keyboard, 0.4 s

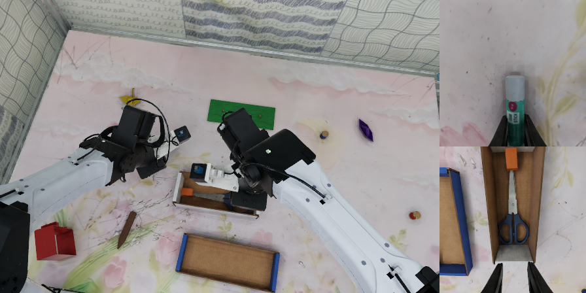R 54 649 147, -13 99 2, 16 0 99, 27. L -154 749 266, 18 92 36, 45 25 -86, 18. Camera 767, 1 94 35, 100 -1 0

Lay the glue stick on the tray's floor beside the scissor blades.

R> d3 x1 L> r3 x6
